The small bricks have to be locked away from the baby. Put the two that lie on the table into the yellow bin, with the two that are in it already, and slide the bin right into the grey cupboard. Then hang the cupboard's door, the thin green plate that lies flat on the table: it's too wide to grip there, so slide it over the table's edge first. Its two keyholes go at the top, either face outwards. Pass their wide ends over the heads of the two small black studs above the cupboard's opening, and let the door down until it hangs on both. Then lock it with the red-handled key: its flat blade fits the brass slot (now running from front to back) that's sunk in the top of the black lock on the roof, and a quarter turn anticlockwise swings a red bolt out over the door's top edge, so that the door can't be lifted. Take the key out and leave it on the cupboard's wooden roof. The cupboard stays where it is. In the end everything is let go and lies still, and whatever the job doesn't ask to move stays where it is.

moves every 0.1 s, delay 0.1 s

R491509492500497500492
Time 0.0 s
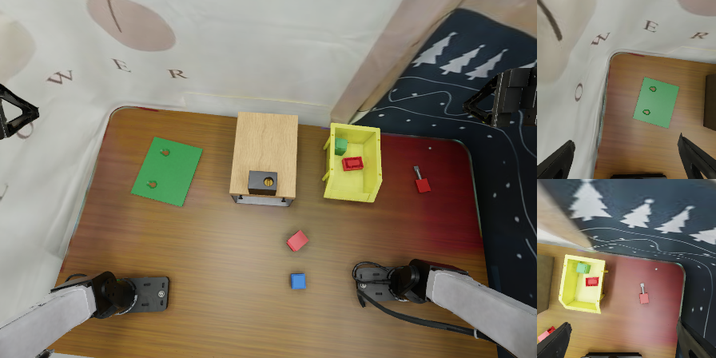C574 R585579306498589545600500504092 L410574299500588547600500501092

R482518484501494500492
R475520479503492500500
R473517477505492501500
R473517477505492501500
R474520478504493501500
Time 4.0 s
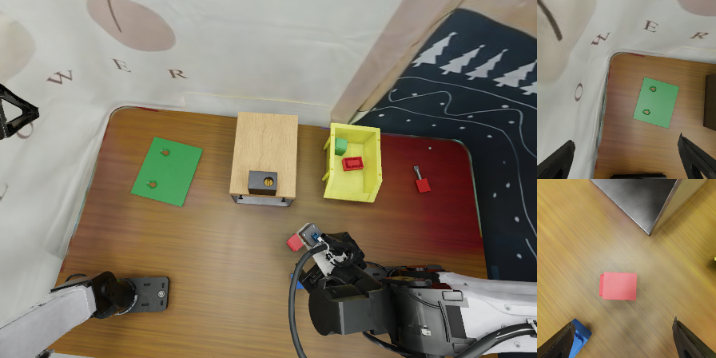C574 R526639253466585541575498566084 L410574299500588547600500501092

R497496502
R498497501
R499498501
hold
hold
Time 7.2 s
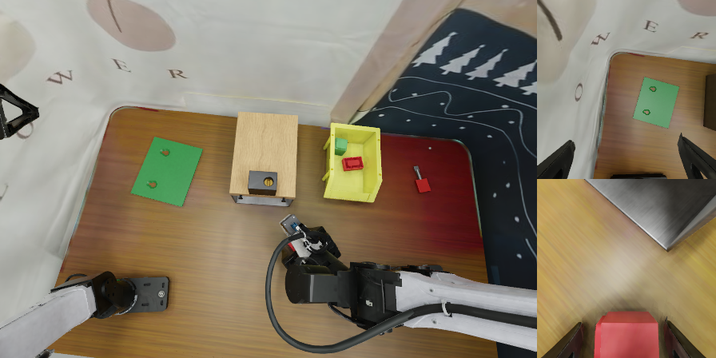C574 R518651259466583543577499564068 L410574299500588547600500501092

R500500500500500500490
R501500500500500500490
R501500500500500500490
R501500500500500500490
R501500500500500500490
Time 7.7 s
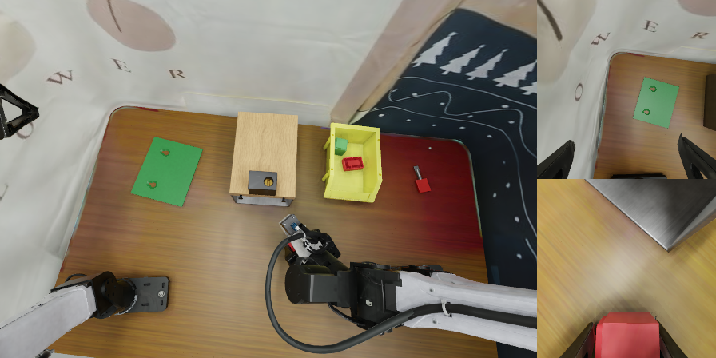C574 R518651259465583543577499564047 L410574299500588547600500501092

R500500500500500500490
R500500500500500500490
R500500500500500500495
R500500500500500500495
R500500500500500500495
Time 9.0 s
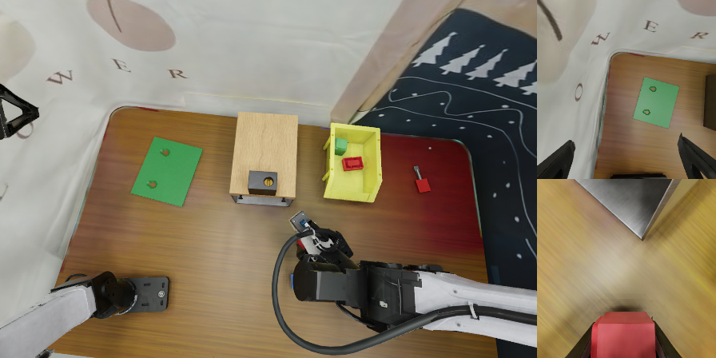C574 R525647260473586544579494560043 L410574299500588547600500501092

R522451534503521508500
R522456533503521507500
R519459532503519507500
R516464528503516506500
R517468529503516505500
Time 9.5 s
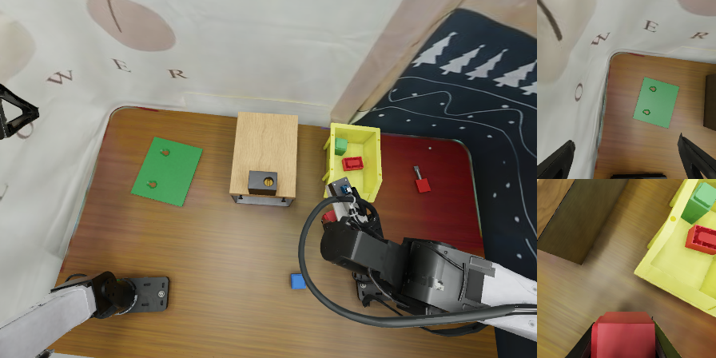C574 R538634273485585550593496536043 L410574299500588547600500501092

R518470530503516504500
R514474526503513504500
R512480529503512504500
R511486530502513503500
R509488529502512503500
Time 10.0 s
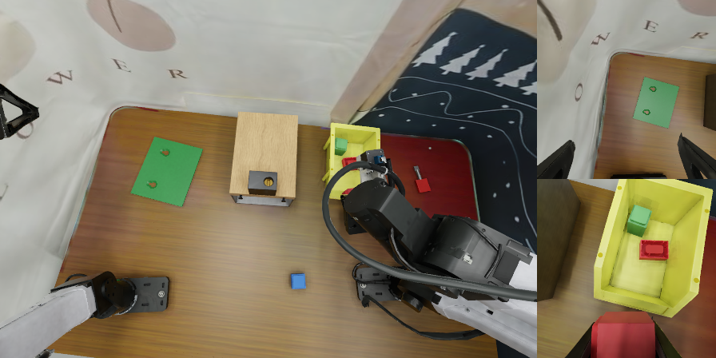C574 R548628284496584554599497512043 L410574299500588547600500501092

R503492526502509502500
R500494523503507502500
R498494521503506503500
R498494518503505503500
R498494516502504502500
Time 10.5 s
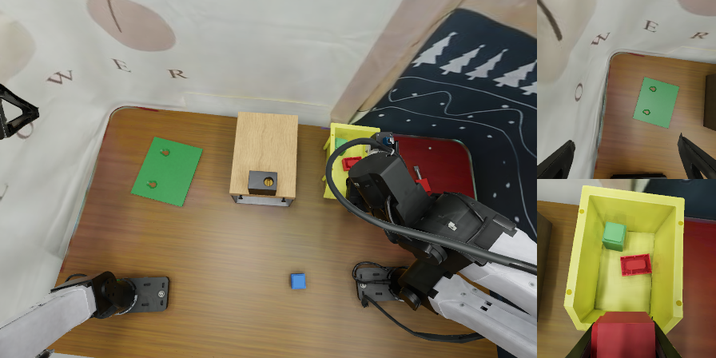C574 R552630292503584554600497499043 L410574299500588547600500501092

R498494514502504502500
R497493514502504502500
R496492514503504503500
R496492515503504503500
R496491513503503503500
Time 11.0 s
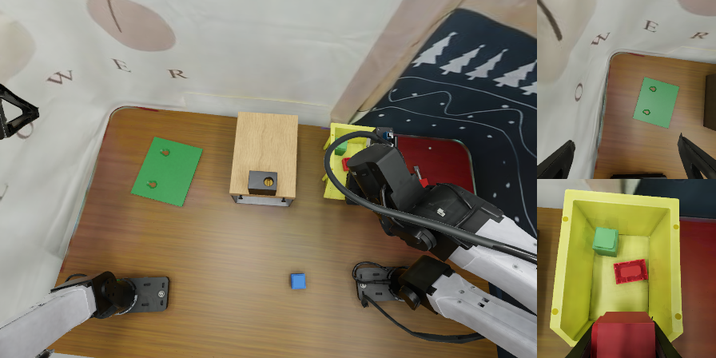C574 R553633294506585553600496494043 L410574299500588547600500501092

R496490510503502503500
R494488509503501503500
R494488509503501503500
R494488509503501503500
R494488508504501503500
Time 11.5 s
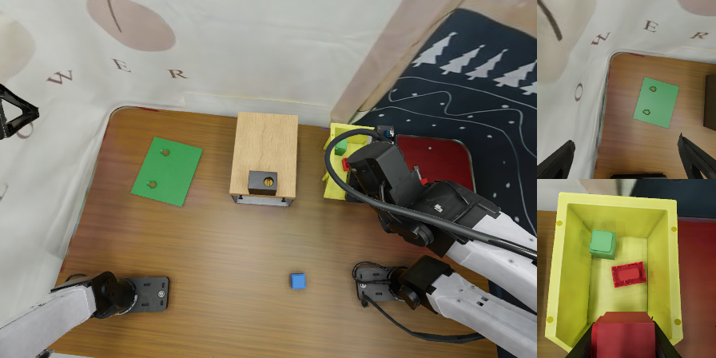C574 R554633296507585552600496492043 L410574299500588547600500501092

R494490507503501502500
R497493504
R498496502
hold
hold
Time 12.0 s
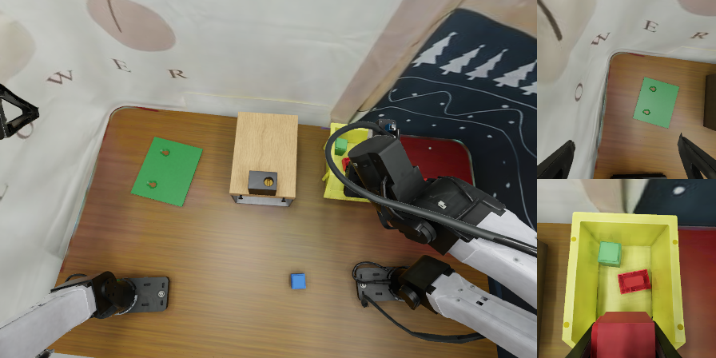C574 R552630298505584555600499492043 L410574299500588547600500501092

hold
R500512499
R499521497
R500524495
R505531489496499497500
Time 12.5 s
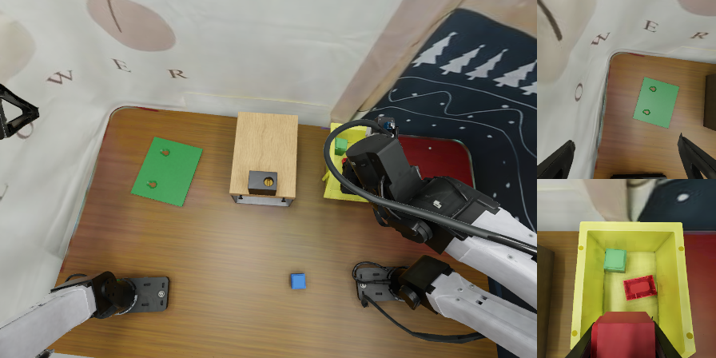C574 R550630300504582557600502491043 L410574299500588547600500501092

R505530490497499497500
R506529490497499497500
R506528490497499497500
R506523490497500497500
R506521491497500497500
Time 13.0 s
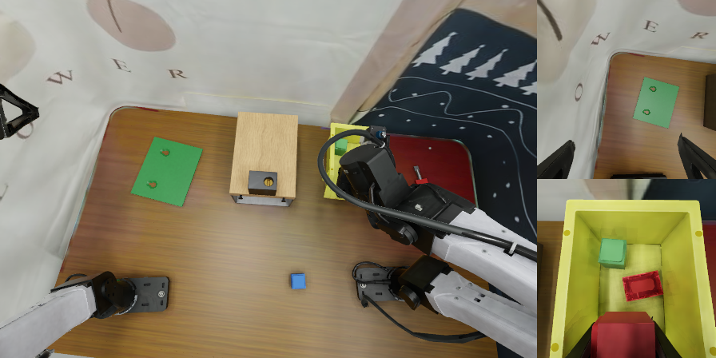C574 R550638299504582557600502491043 L410574299500588547600500501092

R506521492497499497500
R506521493497499497500
R506522492496499496500
R506520492497499496500
R507517491497499497500
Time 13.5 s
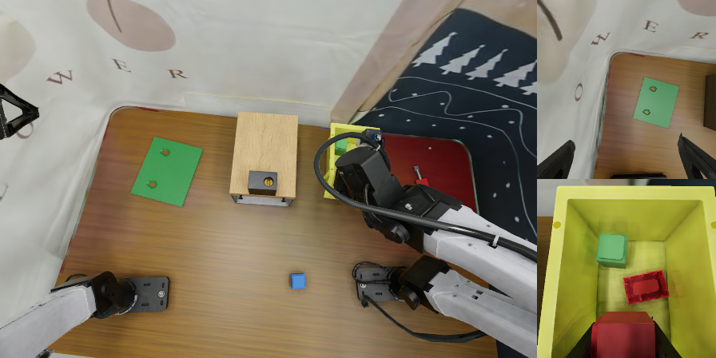C574 R550641300504582557600502490043 L410574299500588547600500501092

R507514491497499497500
R507512491497499497500
R507512491497499497500
R507512491497499497514
R505509493498499498508
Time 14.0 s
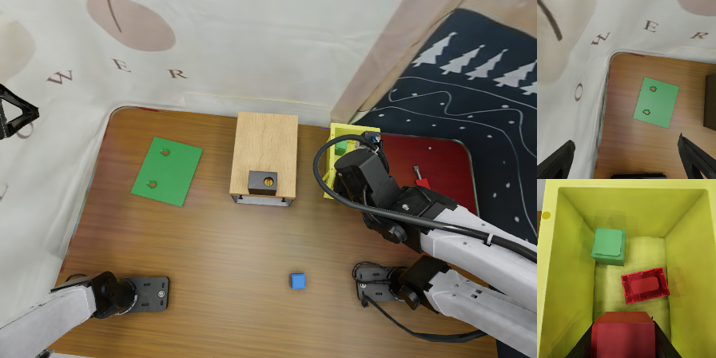C574 R551643299505583556600501490045 L410574299500588547600500501092

R503505496
R501502498
hold
hold
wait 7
R498490503
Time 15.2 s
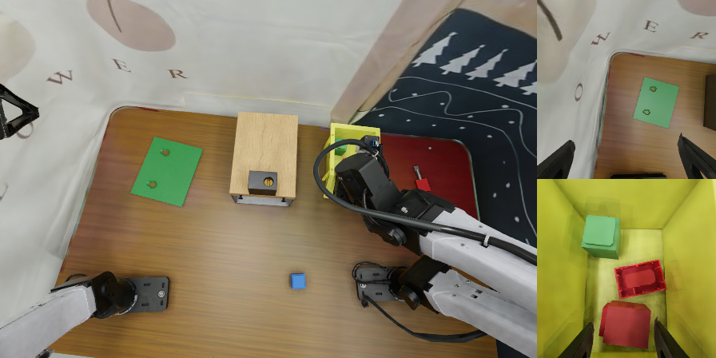C574 R552645298506583555600499491051 L410574299500588547600500501092

R497481506
R496460507
R493440510502500502500
R485442500503499505522
R481456487501499507522
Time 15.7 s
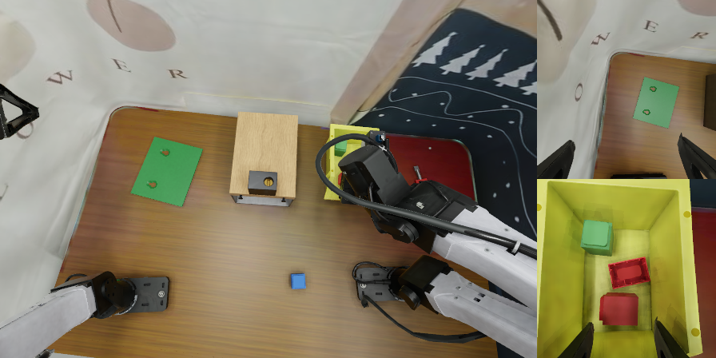C574 R553639295509586550599494492051 L410574299500588547600500501092

R485476485500500505511
R484485482499502506490
R482490476498502507495
R481491471497502507490
R480492469497503508490
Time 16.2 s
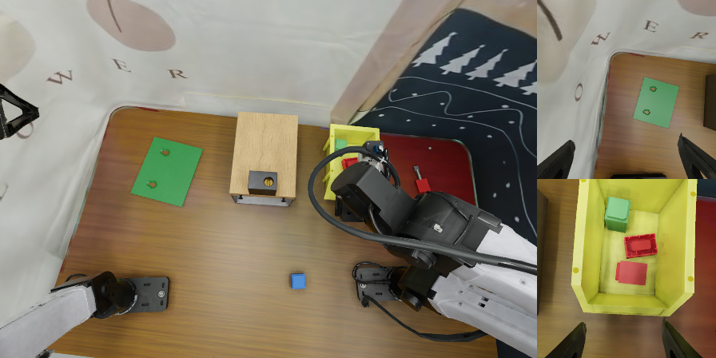C574 R548632284506589545600494500064 L410574299500588547600500501092

R480494467496503508490
R479495468496504508494
R478496467495505508519
R476497465495505507521
R475497465495506507511
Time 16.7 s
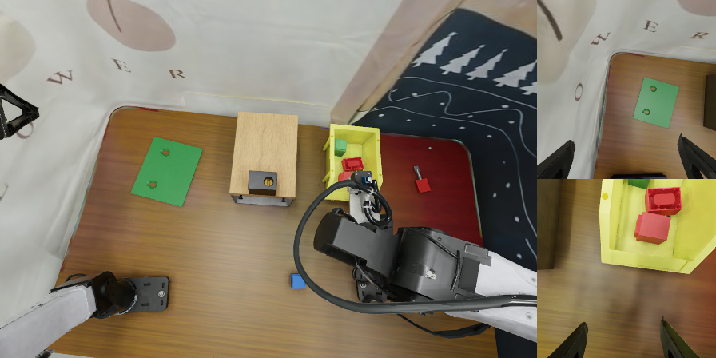C574 R543633268502592540600495506067 L410574299500588547600500501092

R473497465495506507500
R472497465495507506500
R472498465495507505500
R471498465495507505500
R470499465496507504500
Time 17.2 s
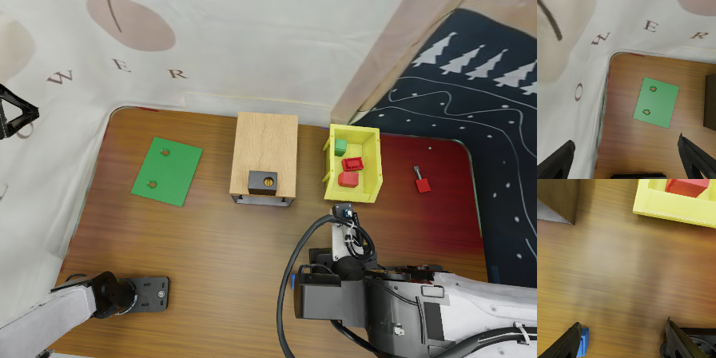C574 R534635253500594535600496509072 L410574299500588547600500501092

R471499466496507504500
R478498476497507503500
R480497479497507504500
R480496481497506503500
R480497481497504503500
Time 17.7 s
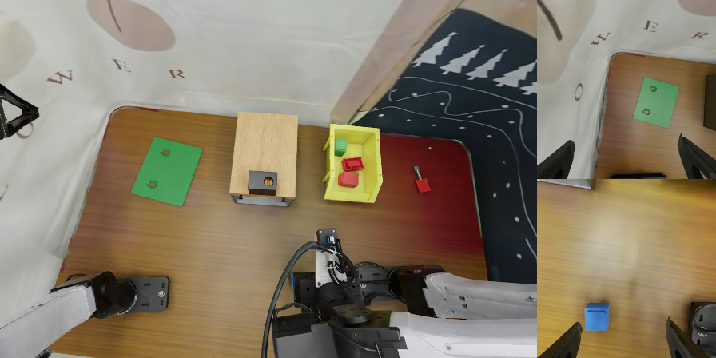C574 R527637243501594533600497507072 L410574299500588547600500501092

R482497483498504503500
R484497485498504502500
R485496487498504503500
R486496488498503502500
R486496488498503502500
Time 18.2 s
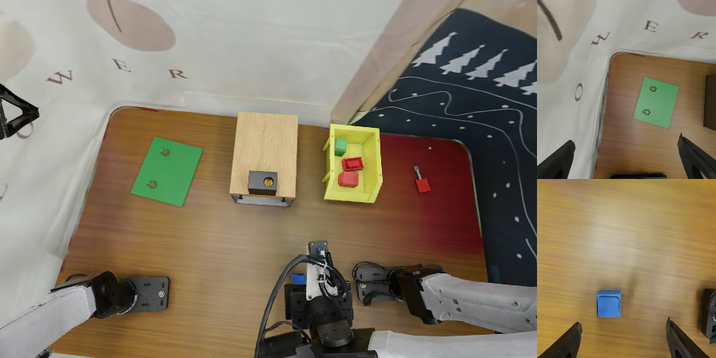C574 R524637238501595532600497506072 L410574299500588547600500501092

R486496488498503502500
R487496489498503502500
R489496492498503502500
R491496494498503502500
R492496495498502502500
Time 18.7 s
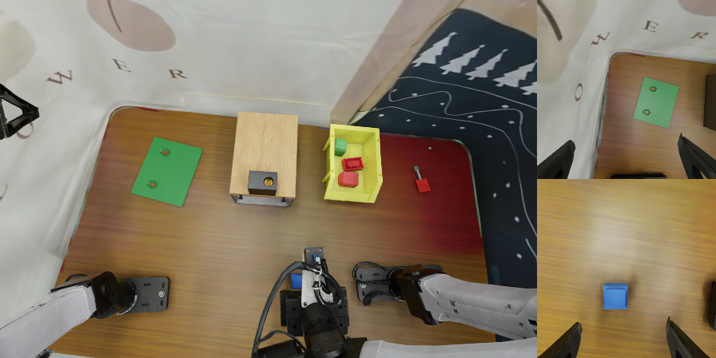C574 R522638236501595532600497505072 L410574299500588547600500501092

R492496495498502502500
R492496496498502502500
R491496496498502502500
R493497496
R496498498
hold
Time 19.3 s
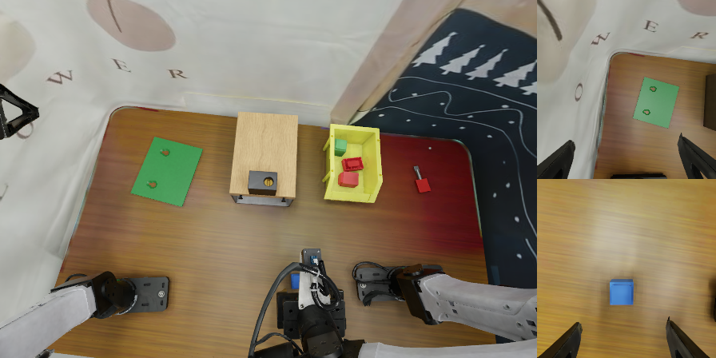C574 R520637234500595530600499504072 L410574299500588547600500501092

hold
hold
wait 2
R499513502
R499523503
R502524503
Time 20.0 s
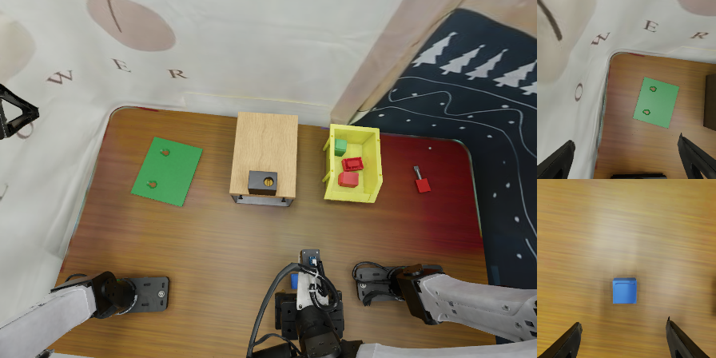C574 R518638234498596529600501504072 L410574299500588547600500501092

R511526508502499495500
R510524509502500496500
R511523511502500496500
R511521511502499496500
R510517510502499497500
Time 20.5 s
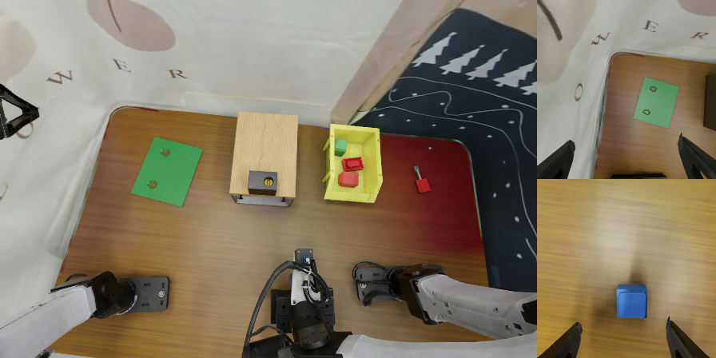C574 R517645234498596529600501503072 L410574299500588547600500501092

R510515509502499497500
R509514509502499497500
R508515510502499496500
R508515510502499496500
R509514509502498496500
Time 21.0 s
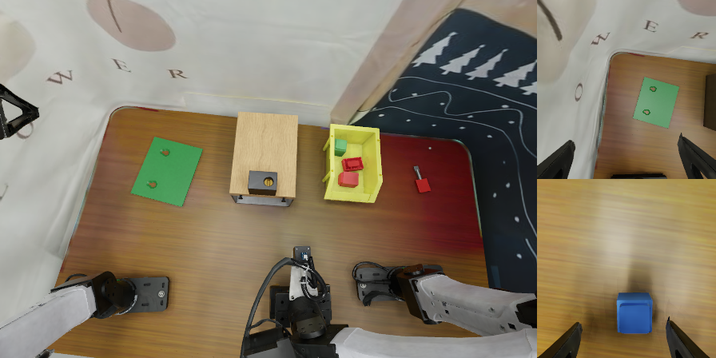C574 R517649235498596529600502503072 L410574299500588547600500501092

R510511508502498497500
R510509508502499497500
R510507507502499497500
R509507507502499497500
R509507507502499497495
R509506507502499497495
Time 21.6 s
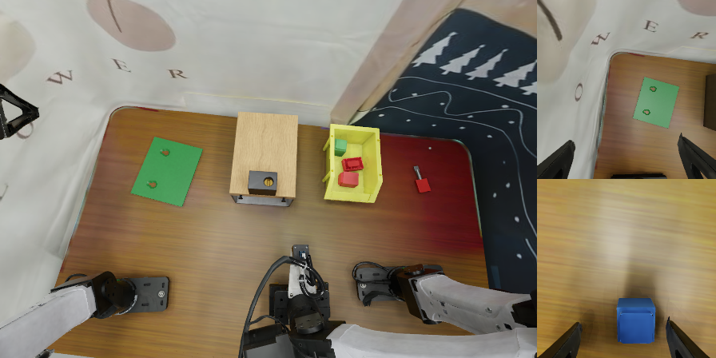C574 R517651236498596529600501503072 L410574299500588547600500501092

R508505506502499497490
R504503504501499498490
R502501503501500499490
R501500502501500500490
R500500501500500500490
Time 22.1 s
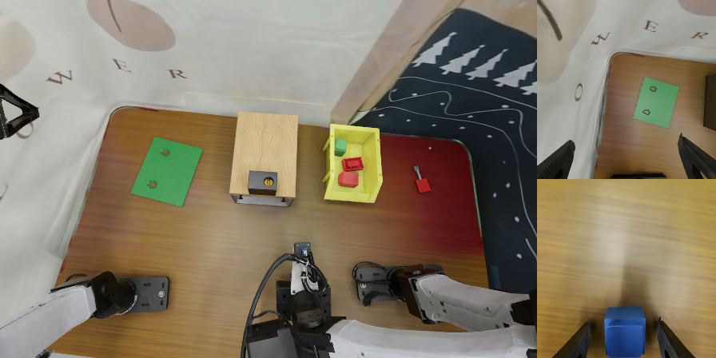C574 R519652237501595530600498504055 L410574299500588547600500501092

R500500500500500500490
R500500500500500501490
R500500499500500501490
R500499499500500500490
R499498499500500500490
